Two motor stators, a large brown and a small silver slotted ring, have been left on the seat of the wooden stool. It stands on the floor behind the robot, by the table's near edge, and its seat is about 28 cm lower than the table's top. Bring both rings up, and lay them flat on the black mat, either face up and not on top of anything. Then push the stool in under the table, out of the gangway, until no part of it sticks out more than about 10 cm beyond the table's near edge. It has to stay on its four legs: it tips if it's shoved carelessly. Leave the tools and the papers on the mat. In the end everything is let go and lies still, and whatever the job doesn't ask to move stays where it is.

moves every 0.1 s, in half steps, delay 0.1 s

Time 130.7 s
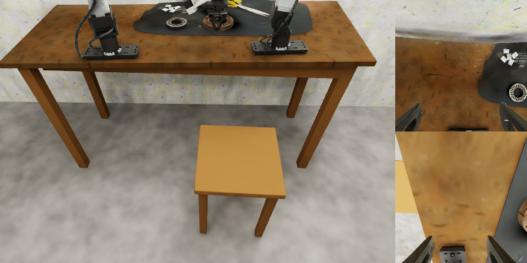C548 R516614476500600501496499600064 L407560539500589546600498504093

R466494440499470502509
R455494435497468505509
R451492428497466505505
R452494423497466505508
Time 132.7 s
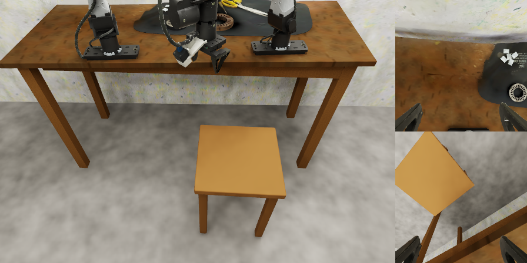C548 R507620422499600500426499567093 L407560539500589546600498504093

R514516424494476501500
R519522413494472501500
R518520423496476501500
R518524425494478501500
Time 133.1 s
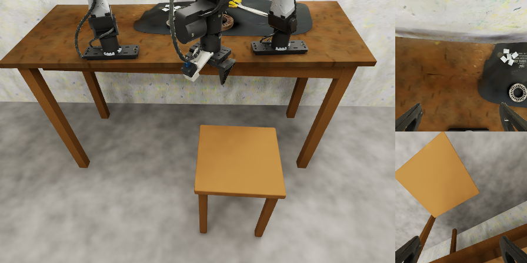C548 R510623412499600500418499557093 L407560539500589546600498504093

R516526424494480501500
R522532414494476501500
R518528425494480501500
R519532427494480501500
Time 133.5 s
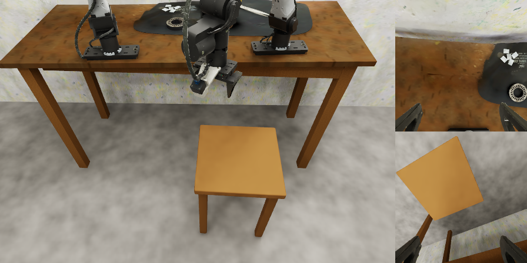C548 R514629402499600500412499547093 L407560539500589546600498504093

R517534428494482501500
R521542418494480501500
R519536429494482501500
R520540431494484500500
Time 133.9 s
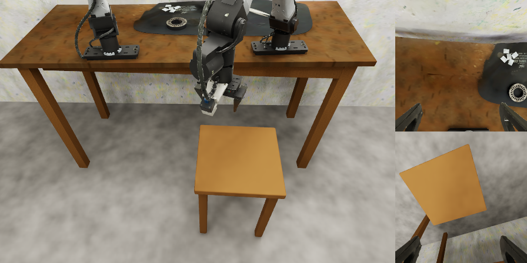C548 R518636391498600499407499536093 L407560539500589546600498504093

R515542430494484500500
R519550421494482500500
R520544433494484500500
R523546436494486500500
